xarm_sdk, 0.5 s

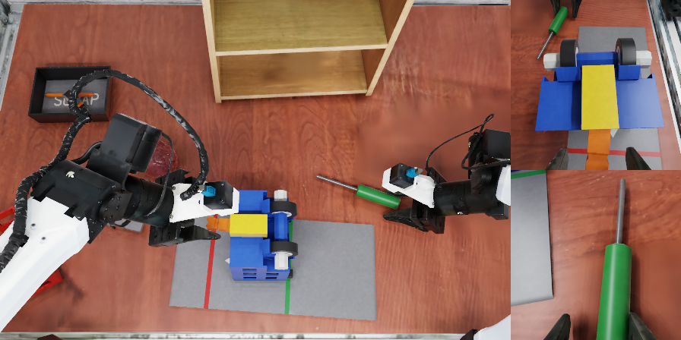R 290 -233 19, 13 69 -71, 97 -24 -5, 45. L 220 83 162, -1 -70 -71, -100 3 -2, 45. Camera 22 22 855, 37 0 -93, 0 -100 0
right.set_servo_cartesian([290.1, -233.5, 19.2, -175.6, -44.7, 72.7])
right.set_gripper_position(406)
left.set_servo_cartesian([220.4, 83.1, 162.4, -178.6, -44.6, -92.5])
left.set_gripper_position(404)

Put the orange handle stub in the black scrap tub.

right.set_servo_cartesian([299.9, -246.6, 49.8, -180.5, -47.2, 76.1])
right.set_gripper_position(416)
left.set_servo_cartesian([219.2, 83.2, 146.4, -179.7, -42.6, -90.9])
left.set_gripper_position(397)
